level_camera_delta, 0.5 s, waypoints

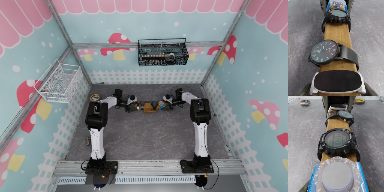R 142 825 548, -94 33 -8, -8 0 100, 65. L -61 819 537, 91 42 4, 6 -3 -100, 64. Camera 888, 0 78 62, 100 0 0

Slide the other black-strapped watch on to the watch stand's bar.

R500500500500500500519 L500499501500500501520
